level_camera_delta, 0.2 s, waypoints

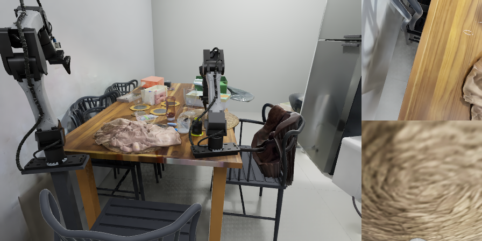R 154 396 1131, -1 96 -29, 100 -1 -5, 16. L -548 137 927, -5 89 46, 99 -2 15, 93. Camera 451, 0 37 93, 100 0 0

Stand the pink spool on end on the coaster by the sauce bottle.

R496483497509505500497
